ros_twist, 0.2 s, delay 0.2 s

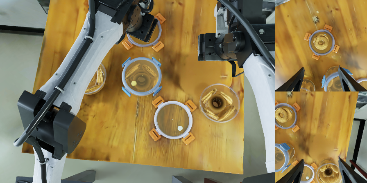R 431 -187 163, 34 3 -94, 10 -100 0, 70. L 496 25 142, 35 -14 -93, -38 -92 0, 70. Camera 155 2 782, 23 1 -97, 7 -100 1

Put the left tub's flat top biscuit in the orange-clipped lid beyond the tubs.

right_twist: {linear: {x: 0.000, y: 0.000, z: 0.000}, angular: {x: 0.00, y: 0.00, z: 0.00}}
right_gripper: {position: 0.070}
left_twist: {linear: {x: -0.004, y: 0.000, z: -0.006}, angular: {x: 0.01, y: 0.01, z: 0.00}}
left_gripper: {position: 0.070}
